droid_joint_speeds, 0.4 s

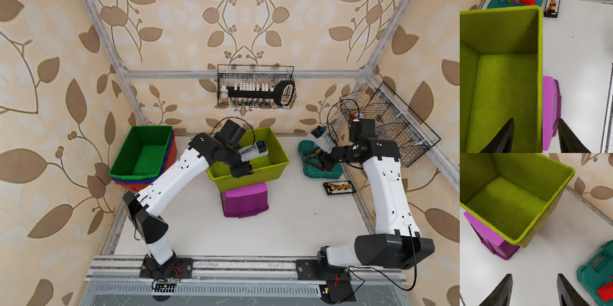R joints -6 80 95 -73 -38 -46, 315 -238 322, 47 57 -67, 77 -63 0, 46. L joints -43 97 110 -66 14 28, 281 -13 301, 24 -58 -78, -96 -28 -9, 46. Camera -146 47 888, 65 2 -76, 1 -100 -1

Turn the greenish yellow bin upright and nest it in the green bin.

[0.00, -0.01, -0.01, 0.01, 0.00, 0.01, 0.50, 0.00, 0.00, 0.00, 0.00, 0.00, 0.00, 0.50]
